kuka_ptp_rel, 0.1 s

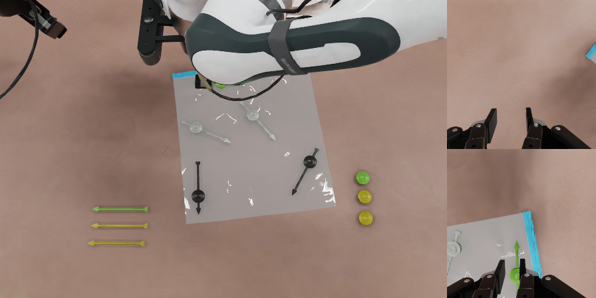R joints 31 57 30 -74 -28 122 -24, 447 62 41, -1 0 -100, 100 0 -1, 23. L joints 0 7 -22 -143 -7 162 27, 497 327 126, 20 -17 -96, -66 -76 0, 40. Camera -1 0 865, 35 3 -94, 3 -100 -2

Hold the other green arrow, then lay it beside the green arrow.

R: PTP_REL {A1 0.06, A2 0.15, A3 -0.07, A4 0.02, A5 -0.02, A6 0.14, A7 0.02}
R: GRIP(23.0)
L: GRIP(39.4)
